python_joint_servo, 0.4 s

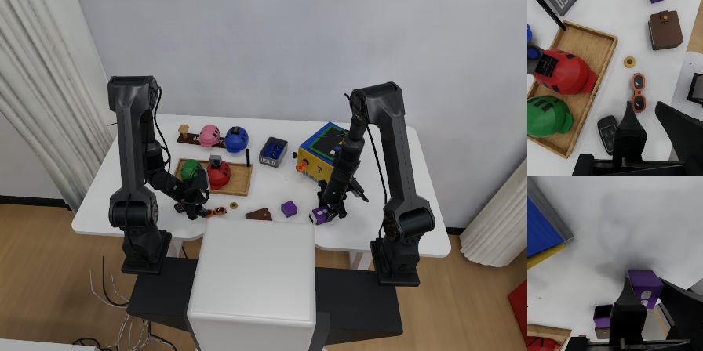R joints 20 132 -44 55 11 33, 230 -177 23, -8 15 -99, -91 -40 1, 42. L joints 5 131 -22 50 -36 30, 215 214 47, 19 -46 -87, -95 -30 -5, 42. Camera -478 -11 983, 67 3 -74, 5 -100 0
right.servo_j([0.353, 2.306, -0.760, 0.964, 0.199, 0.583])
right.gripper.move(0.042)
left.servo_j([0.089, 2.287, -0.382, 0.868, -0.631, 0.526])
left.gripper.move(0.042)

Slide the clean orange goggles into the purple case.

right.servo_j([0.361, 2.311, -0.758, 0.955, 0.179, 0.599])
right.gripper.move(0.000)
left.servo_j([0.097, 2.354, -0.428, 0.888, -0.624, 0.523])
left.gripper.move(0.043)
